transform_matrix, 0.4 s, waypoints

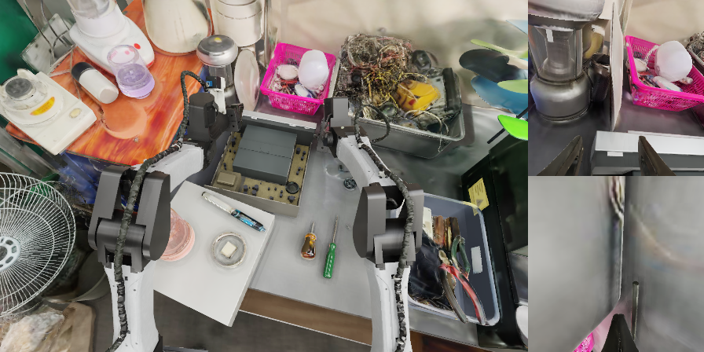R 649 -149 22, 66 -5 -75, -74 13 -66, 1. L 645 145 124, 91 -24 -32, -17 -96 23, 51. Camera 84 9 699, 50 4 -86, 9 -100 1
right matrix: -0.128 -0.740 0.660 0.649 -0.990 0.130 -0.046 -0.149 -0.052 -0.660 -0.750 0.022; gripper: 0.001
left matrix: 0.366 -0.171 0.915 0.645 0.160 -0.957 -0.242 0.145 0.917 0.235 -0.323 0.124; gripper: 0.051

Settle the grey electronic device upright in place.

right matrix: -0.129 -0.729 0.673 0.653 -0.990 0.132 -0.048 -0.150 -0.054 -0.672 -0.738 0.028
left matrix: 0.327 -0.167 0.930 0.666 0.168 -0.958 -0.231 0.140 0.930 0.232 -0.286 0.130; gripper: 0.052
